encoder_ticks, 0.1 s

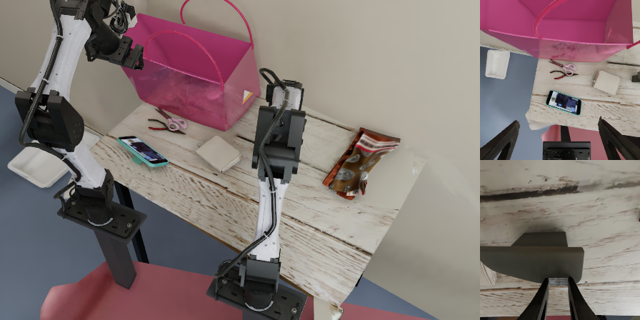R joints 14 117 93 -67 1 25, 362 -109 76, -2 0 -100, -10 -100 1, 21. L joints 14 78 100 -85 7 12, 270 307 323, 48 3 -88, 9 -100 1, 92. Camera -449 -423 1064, 58 31 -75, 48 -88 1
2212,3382,3101,1288,2054,2333,21,2203,2930,3182,1086,2132,2180,92

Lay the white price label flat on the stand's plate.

2213,3379,3100,1291,2053,2332,35,2145,2921,3142,1111,2089,2088,92
